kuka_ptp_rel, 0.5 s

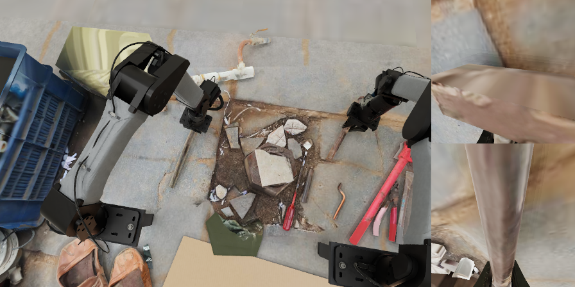R joints -12 186 136 -50 -10 11, 435 -368 37, -15 21 -96, -41 -90 -14, 21. L joints -23 167 90 -15 -12 -11, 360 193 46, 3 20 -98, -20 -96 -21, 21. Camera 59 1 887, 28 12 -95, 16 -98 -8

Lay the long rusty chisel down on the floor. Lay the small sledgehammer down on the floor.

R: PTP_REL {A1 0.07, A2 -0.41, A3 -0.86, A4 0.72, A5 -0.07, A6 -0.01}
R: GRIP(0.0)
L: PTP_REL {A1 -0.04, A2 -0.32, A3 -0.13, A4 0.63, A5 0.77, A6 0.30}
L: GRIP(0.0)
